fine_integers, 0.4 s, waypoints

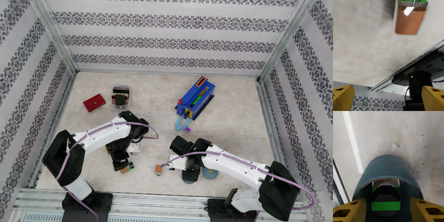R 131 -121 84, 2 3 -100, 99 -10 2, 41. L 156 207 112, -25 43 -87, -86 -50 0, 67. Camera -121 -27 954, 53 2 -85, 5 -100 1
13088,-12135,8395,-23320,-21014,-554,4124,15561,20739,11231,-24315,13992,6524,6745

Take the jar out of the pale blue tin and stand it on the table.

12803,-12704,7340,-23396,-20961,-214,3497,15554,20749,11225,-24310,14005,6527,6612
